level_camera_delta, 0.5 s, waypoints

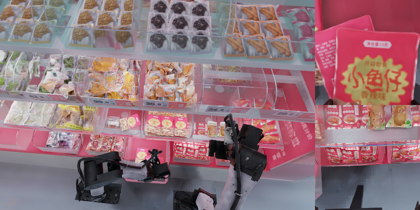R 287 669 250, 6 88 48, 99 -1 -11, 92. L 5 1011 250, 13 91 39, 99 -7 -15, 71. Camera 1065, 2 82 57, 100 -2 0

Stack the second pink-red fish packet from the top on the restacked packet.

R500500500500500500500 L508495499502499499499
